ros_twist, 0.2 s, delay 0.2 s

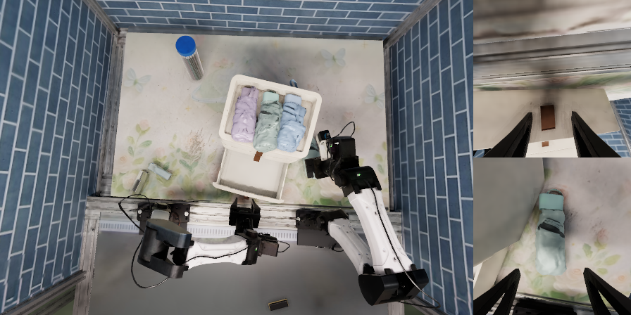R 217 -265 107, 27 4 -96, 26 -96 4, 91. L 58 -3 58, 65 0 -76, 6 100 5, 56. Camera 124 24 926, 11 1 -99, 5 -100 -1

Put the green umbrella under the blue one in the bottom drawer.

right_twist: {linear: {x: 0.046, y: 0.013, z: -0.067}, angular: {x: 0.08, y: -0.28, z: -0.08}}
right_gripper: {position: 0.091}
left_twist: {linear: {x: 0.000, y: 0.000, z: 0.000}, angular: {x: 0.00, y: 0.00, z: 0.00}}
left_gripper: {position: 0.056}
